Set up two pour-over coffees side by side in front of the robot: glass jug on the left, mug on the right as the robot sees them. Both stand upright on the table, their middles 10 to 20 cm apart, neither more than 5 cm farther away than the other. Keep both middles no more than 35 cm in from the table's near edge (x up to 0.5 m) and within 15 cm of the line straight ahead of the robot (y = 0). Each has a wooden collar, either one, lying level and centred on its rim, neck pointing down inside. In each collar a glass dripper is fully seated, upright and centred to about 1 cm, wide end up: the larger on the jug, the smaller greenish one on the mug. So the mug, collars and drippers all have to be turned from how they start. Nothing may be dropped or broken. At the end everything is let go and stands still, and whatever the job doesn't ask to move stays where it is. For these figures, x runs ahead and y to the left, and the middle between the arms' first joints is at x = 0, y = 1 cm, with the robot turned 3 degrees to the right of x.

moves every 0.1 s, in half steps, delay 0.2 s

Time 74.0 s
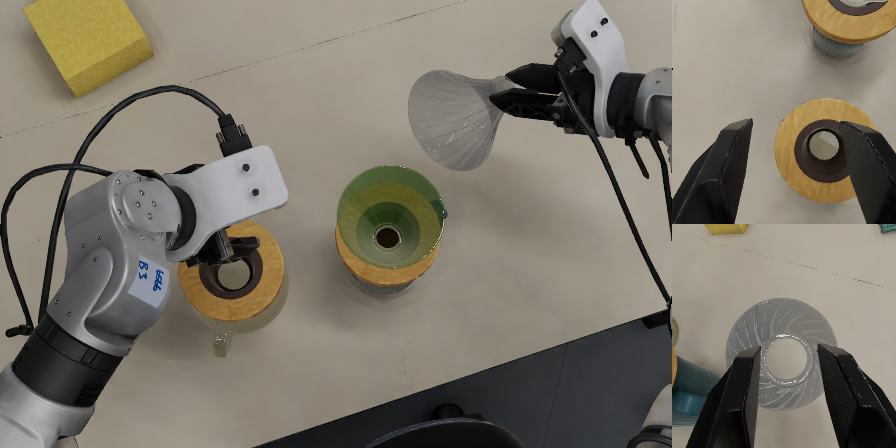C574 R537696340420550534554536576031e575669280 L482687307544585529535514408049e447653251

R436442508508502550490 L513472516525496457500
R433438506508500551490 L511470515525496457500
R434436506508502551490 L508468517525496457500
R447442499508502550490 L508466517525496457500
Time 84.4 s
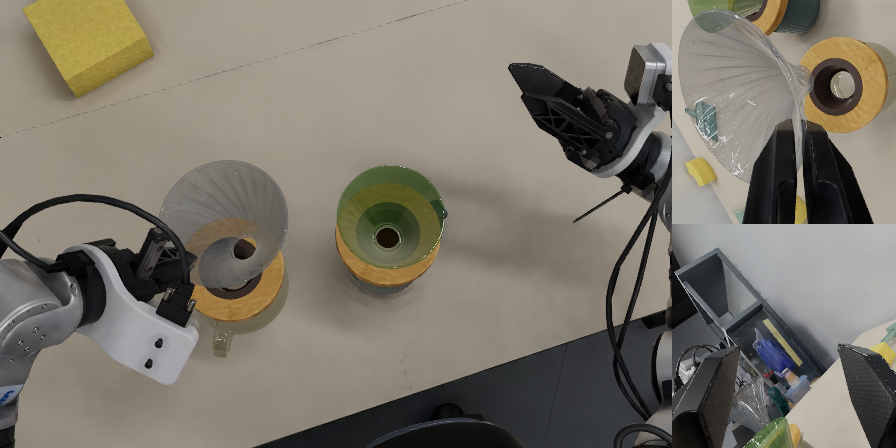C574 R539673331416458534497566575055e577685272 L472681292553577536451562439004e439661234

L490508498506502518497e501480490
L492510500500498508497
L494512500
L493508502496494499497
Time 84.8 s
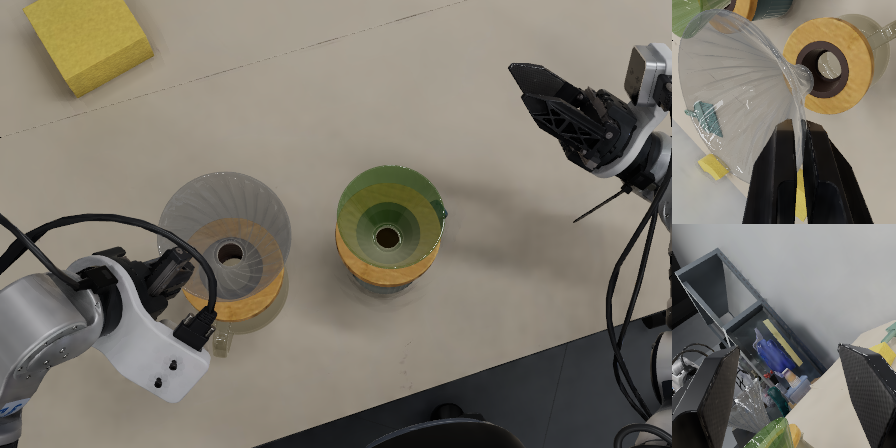C574 R539673331416458534497566575055e577685272 L471681291542582539438557446004e439658233

L493504504498494500497
L493504504498494500497
L493504502
L496502501
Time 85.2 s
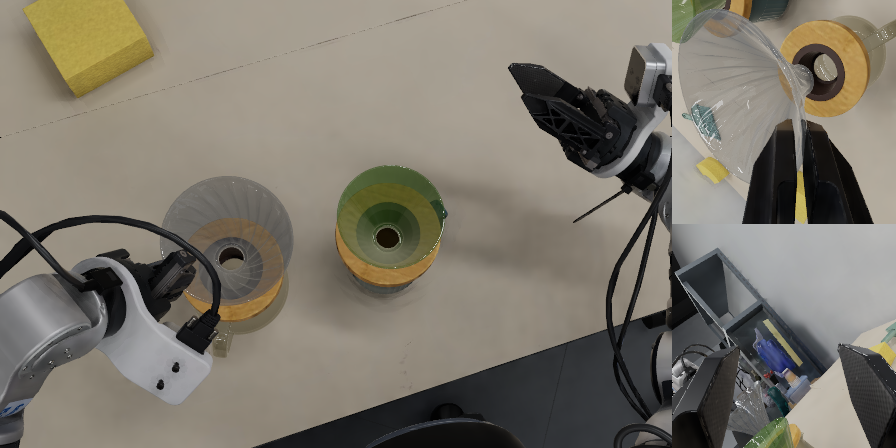C574 R539673331416458534497566575055e577685272 L471682290541583538437556446004e439658233

hold
hold
hold
hold
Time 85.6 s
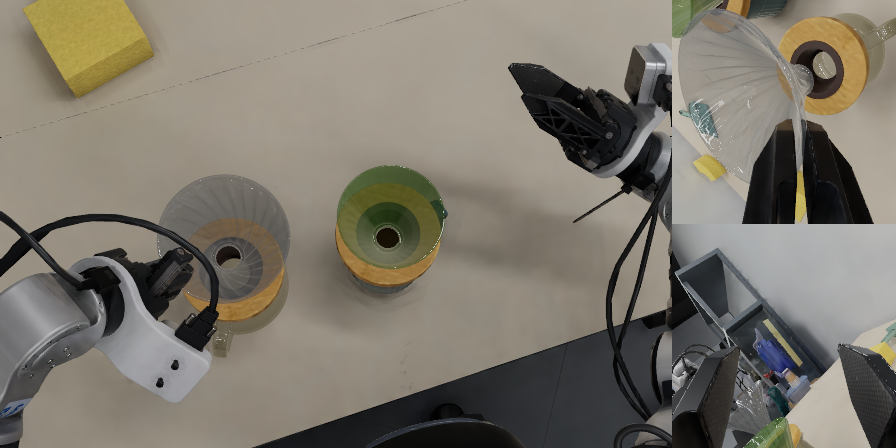C574 R539673331416458534497566575055e577685272 L470682291541583538438556445004e439658233

L498512500499500498497
L496524499498500493497
L494534500496500493497
L496534501498500493497
L500530502498502493497
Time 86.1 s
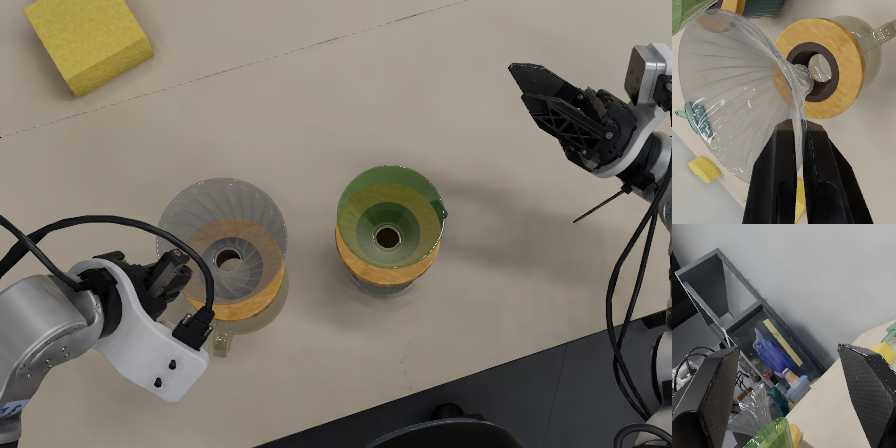C574 R539673331416458534497566575055e577685272 L470685291542583537440556443004e439659232

L502524500
L502518500
L502518499
L504518499
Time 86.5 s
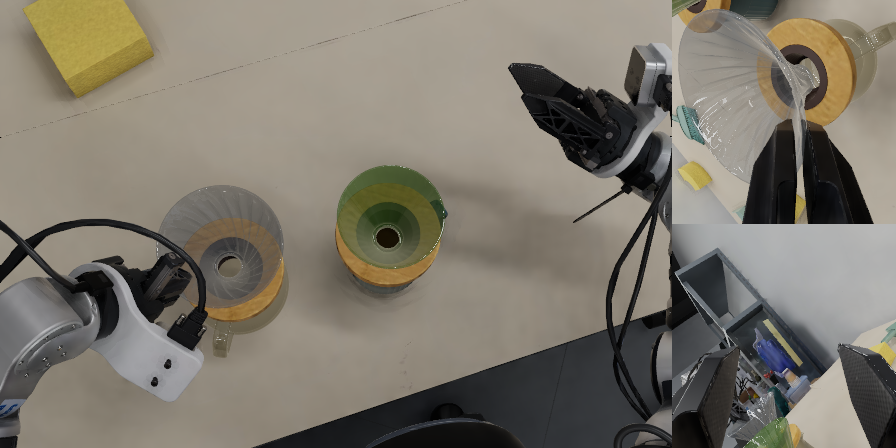C574 R539673331416458534497566575055e577685272 L469691291545582536442557442004e439661232

L504516499
L504512499
L504512499
L504508499
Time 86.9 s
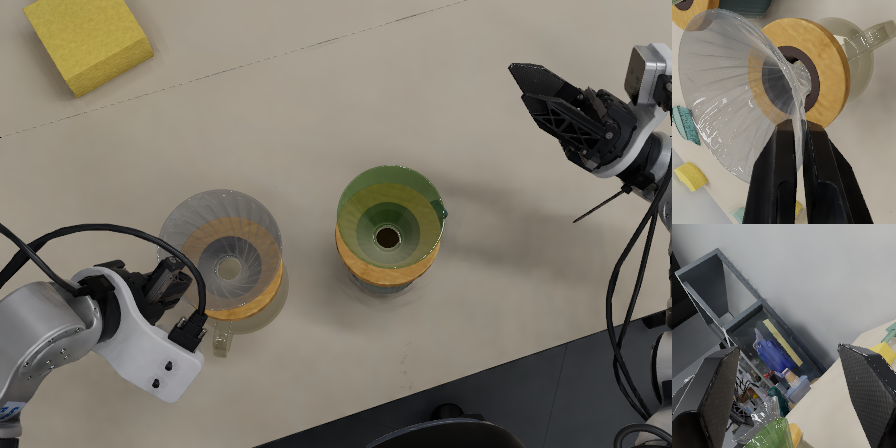C574 R539673331416458534497566575055e577685272 L468694291545582536442558442004e439662232

L504504499
L504500499
L504500499
hold
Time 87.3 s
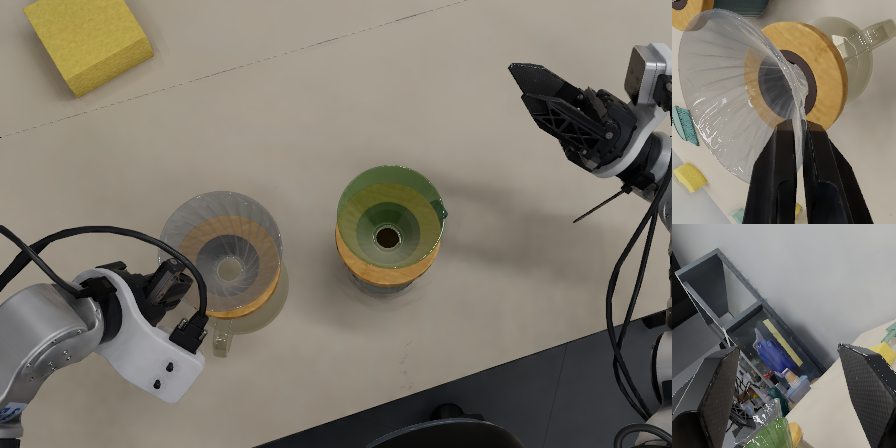C574 R539673331416458534497566575055e577685272 L469695291545582536442558442004e438662232

hold
hold
hold
L500500500500500500527
L500500500500500500527
L500500500500498500518
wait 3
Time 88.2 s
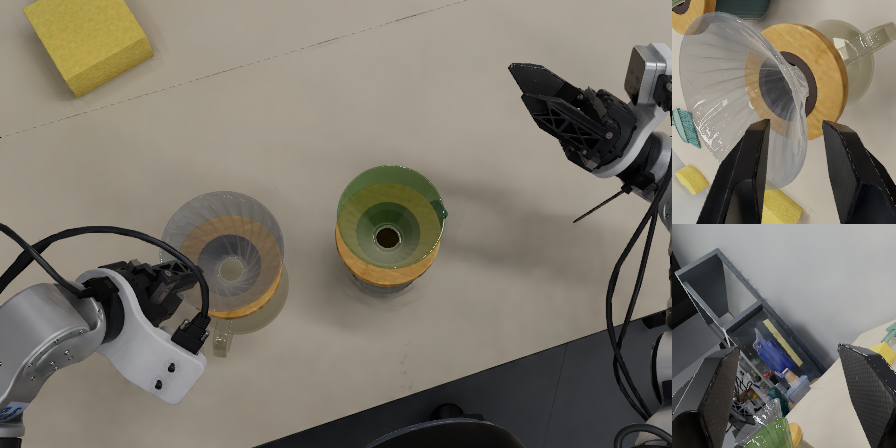C574 R539673331416458534497566575055e577685272 L469695291546581536442558443029e439662232

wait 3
L495492497
L491484494
L475470483
L462460478
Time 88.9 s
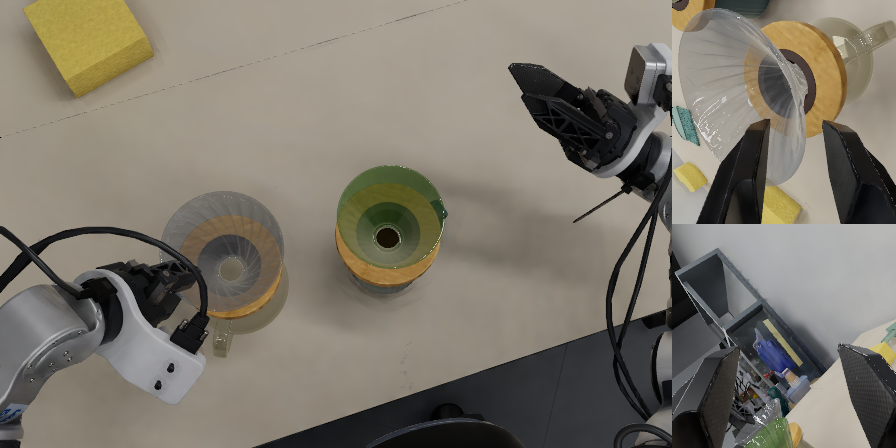C574 R539673331416458534497566575055e577685272 L468694290545582536442558442029e438662231

L459464481
L468476488
L473484491
L477488492
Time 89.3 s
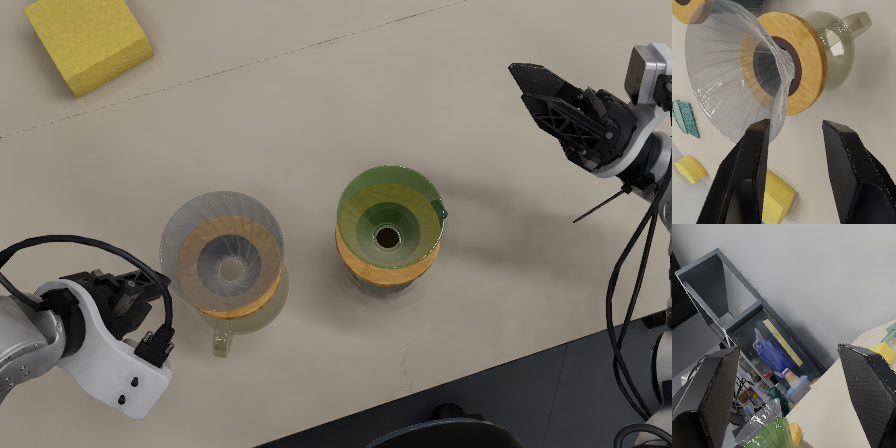C574 R539673331416458534497566575055e577685272 L462689287545582536442557442029e438659229

L481490493
L485492494
L486494497
L484496496
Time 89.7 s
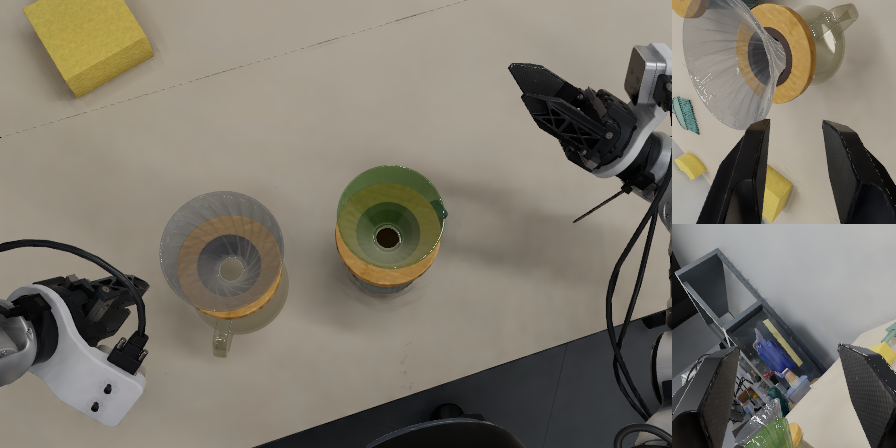C574 R539673331416458534497566575055e577685272 L459687286545582536442558442029e438659229

L484498496
L490500498
hold
hold
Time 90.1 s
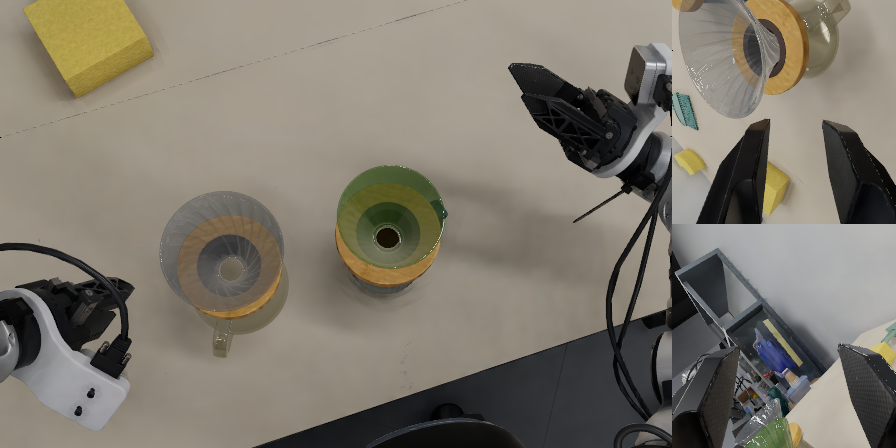C574 R539673331416458534497566575055e577685272 L456687285545582536442558442029e438659229

hold
hold
hold
hold
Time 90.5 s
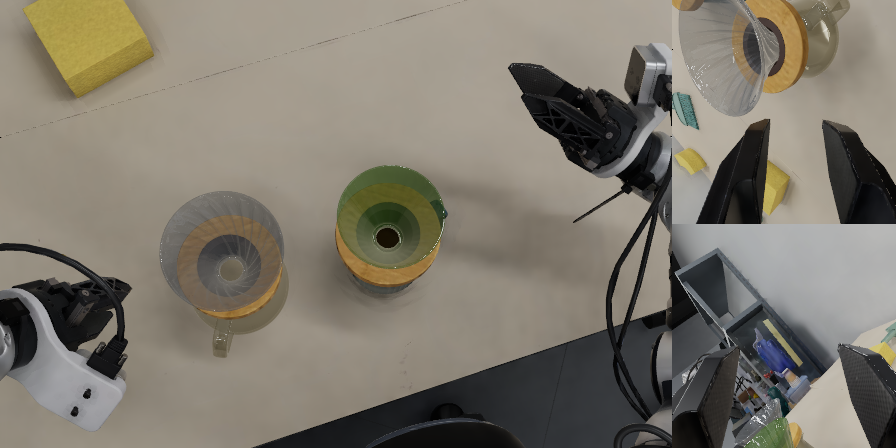C574 R539673331416458534497566575055e577685272 L455687285545581536442558443029e438659229

hold
hold
hold
hold
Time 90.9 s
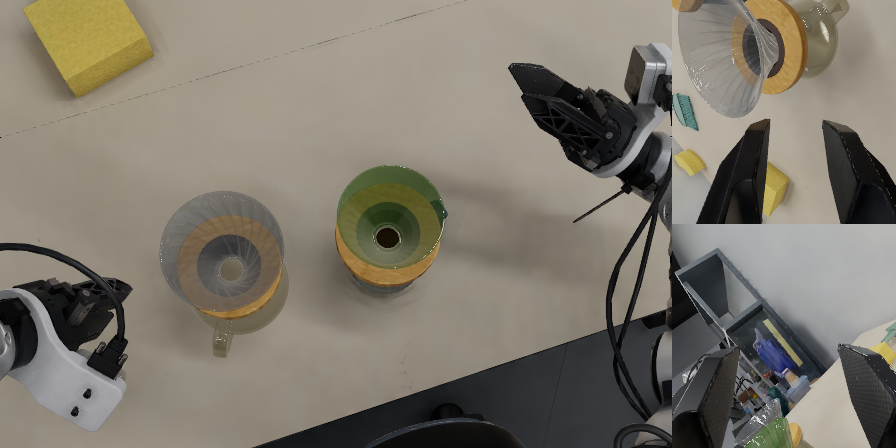C574 R539673331416458534497566575055e577685272 L455687285546581536442558442029e438659229

hold
hold
hold
hold
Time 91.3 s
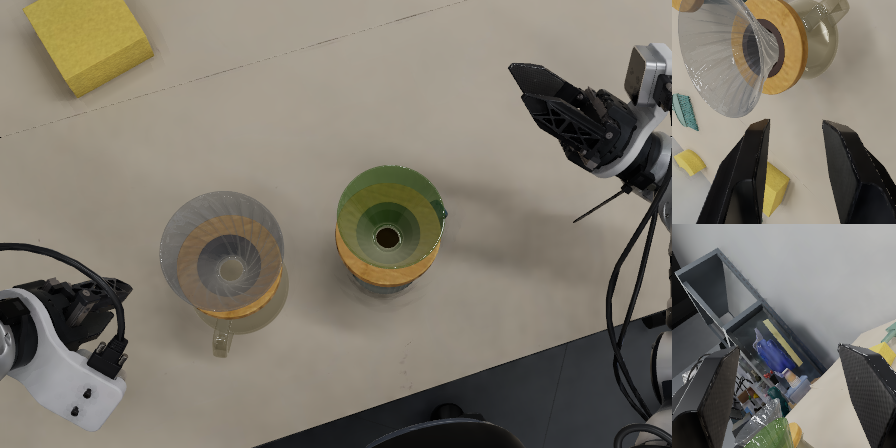C574 R539673331416458534497566575055e577685272 L455687285546581536442558442029e438659230

hold
hold
hold
hold
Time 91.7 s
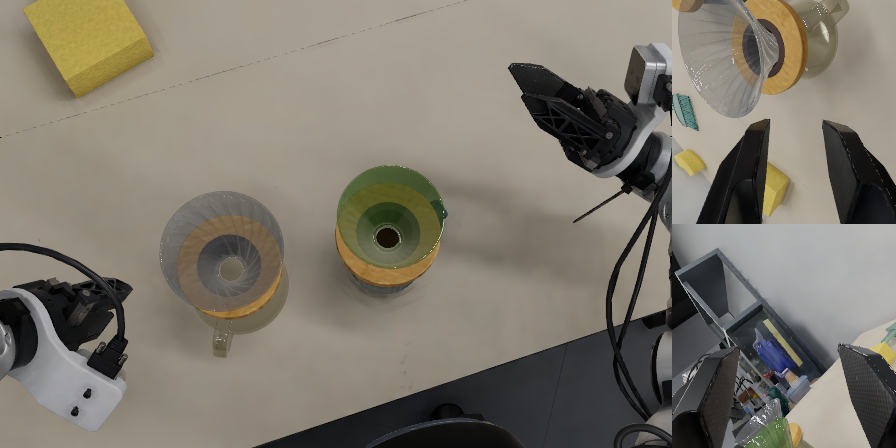C574 R539673331416458534497566575055e577685272 L455687285546581536442558442029e438659230

done
